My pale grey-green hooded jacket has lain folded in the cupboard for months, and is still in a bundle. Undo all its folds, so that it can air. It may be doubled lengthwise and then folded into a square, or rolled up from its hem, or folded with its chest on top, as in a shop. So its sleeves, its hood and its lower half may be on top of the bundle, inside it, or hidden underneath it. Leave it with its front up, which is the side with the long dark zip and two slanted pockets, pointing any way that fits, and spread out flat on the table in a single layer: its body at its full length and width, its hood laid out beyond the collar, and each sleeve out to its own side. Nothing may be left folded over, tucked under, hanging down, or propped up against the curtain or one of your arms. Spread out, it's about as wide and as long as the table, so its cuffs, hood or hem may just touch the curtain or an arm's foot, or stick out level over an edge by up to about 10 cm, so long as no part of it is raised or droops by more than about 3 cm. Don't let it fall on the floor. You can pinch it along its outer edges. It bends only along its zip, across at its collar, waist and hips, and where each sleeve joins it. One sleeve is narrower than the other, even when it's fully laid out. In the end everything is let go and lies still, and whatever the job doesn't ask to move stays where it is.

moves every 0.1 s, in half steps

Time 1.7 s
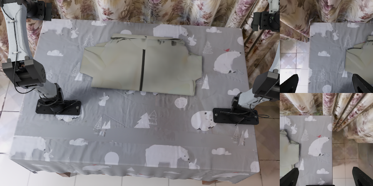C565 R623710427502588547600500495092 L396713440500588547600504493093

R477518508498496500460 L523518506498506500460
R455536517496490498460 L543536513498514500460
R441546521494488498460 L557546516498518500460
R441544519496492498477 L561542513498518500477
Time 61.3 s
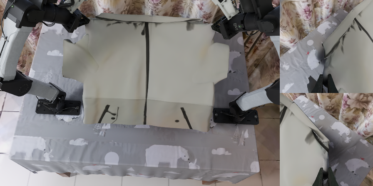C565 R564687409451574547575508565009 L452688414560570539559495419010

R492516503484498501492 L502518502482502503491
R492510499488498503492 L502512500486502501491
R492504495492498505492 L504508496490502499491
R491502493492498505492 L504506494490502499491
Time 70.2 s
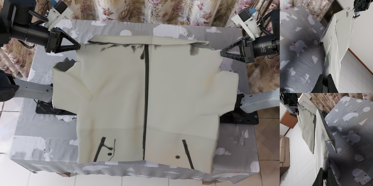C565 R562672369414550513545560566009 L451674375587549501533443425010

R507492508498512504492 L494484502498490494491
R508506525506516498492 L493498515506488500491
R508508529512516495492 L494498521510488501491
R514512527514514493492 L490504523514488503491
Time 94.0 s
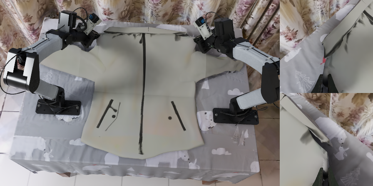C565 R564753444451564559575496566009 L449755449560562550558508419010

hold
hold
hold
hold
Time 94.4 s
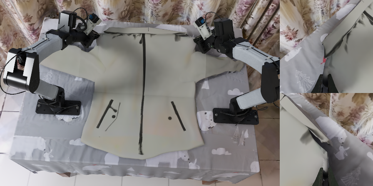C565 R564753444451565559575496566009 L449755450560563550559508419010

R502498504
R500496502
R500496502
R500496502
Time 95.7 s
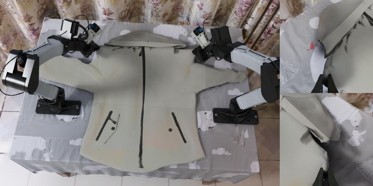C565 R563765435451575546575509566009 L449767439558572538560494420010

R503550488476502504492 L501550490476502498491
R502544494478500506492 L502544496478502498491
R502536500482500505492 L504536502482502495491
R502538504482500505492 L506538506480504496491
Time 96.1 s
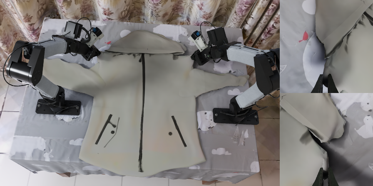C565 R563775433452580535575517564009 L449776437557577528560485422010

R503518510490500505492 L505520510488504495491
R501506518496500506492 L505508518494504494491
R502502522498500504492 L506504524498504494491
R502504524498500504492 L504506526498502496491
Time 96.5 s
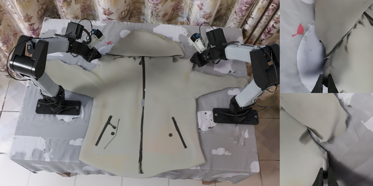C565 R563779432450582529575523562009 L449780436558579523560478423010

R502502526500500502492 L504506526498502496491
R504502528500502502492 L502504530498502498491
R506504530500502502492 L500506530
R506506526 L500504530500502498491
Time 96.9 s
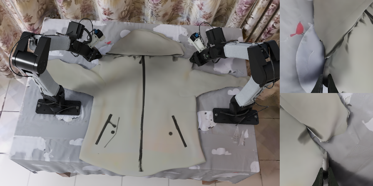C565 R563781434449582527574525562009 L450782438558579520560476424010

R506504522 L500504524
R505500518 L500500522
R505498516 L499500518
R505498516 L499500518
R505498516 L499500518
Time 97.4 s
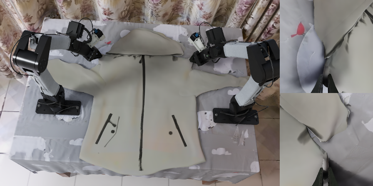C565 R563781434449582527574526562009 L450782438559579520560475424010

R505498516 L499500518
R505498514 L499500514
R503498510 L499500510
R502498506 L498500506
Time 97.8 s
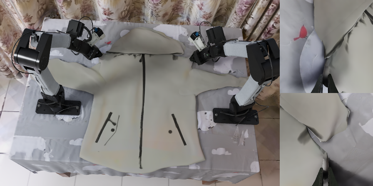C565 R563781435449581528575526561009 L450782440559578520559474424010

R502498504
R502498504
R502498504
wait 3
R504496502500498498522 L496496498502502502521
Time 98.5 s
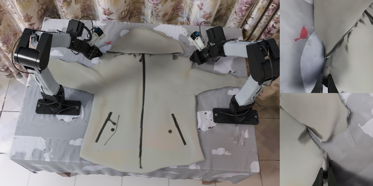C565 R563781436449581528575526561012 L450782440559578520559475424012

R506492500500500498522 L494492498502502502521
R514462493502498498516 L485462493502502502516
R521434480502494496500 L479432486
R523390486510492499500 L475390490510506499500
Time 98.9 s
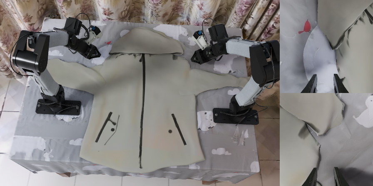C565 R567776434452584524578529555030 L446777439557581517563471428030

R520360494516490501500 L476364498516510497500
R519354490518486501500 L475358494518512497500
R519358487516484501500 L477362490518514495500
R509406489514484503500 L489406491516516495500
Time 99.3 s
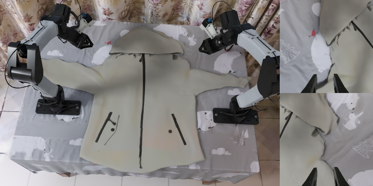C565 R572754433453584528580527554030 L440756439556580520564472429030

R498448494514484503500 L502448494516516495500
R493486486508482501500 L507484487510516497500
R493494483506484502500 L507492483506514498500
R493494485506484502500 L507492483506512498500
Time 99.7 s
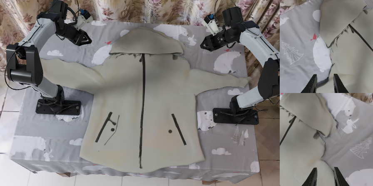C565 R572751434452582529579526556030 L440753439557579521563474427030

R493494485506484502500 L507492485506512498500
R495496484504486500500 L507492487506510498500
R497498488504490500500 L505496490504506498500
R497500492 L503500492
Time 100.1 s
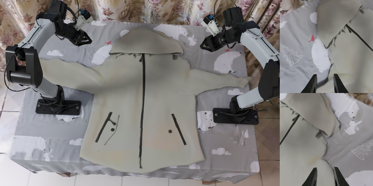C565 R571749433450581529575525561030 L441751439559578521559476423030

R500504494 L502506494
R500506496 L502508494
R500508496 L500510494
R500508496 L500508494
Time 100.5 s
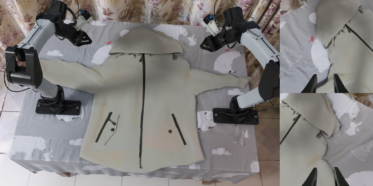C565 R571749432449581529575525562030 L441751438559578521559475423030

R500508496 L500506496
R500504498
hold
hold
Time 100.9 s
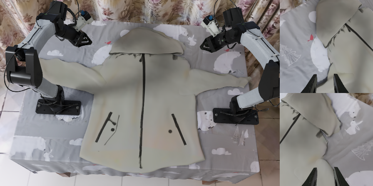C565 R571750432449581528575525562030 L441752438559578520559475423030

hold
hold
hold
hold
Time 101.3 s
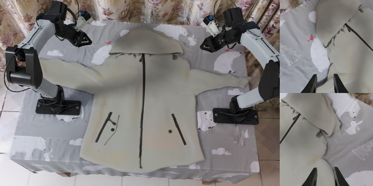C565 R571750432449581528575525562030 L441752438559578520559475423030

hold
hold
hold
hold
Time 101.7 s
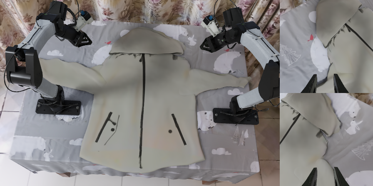C565 R571750432449581528575525561030 L441752438559578520559475423030

hold
hold
hold
hold
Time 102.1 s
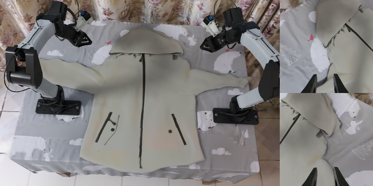C565 R571750432449581528575525561030 L441752438559578520559475424030

done
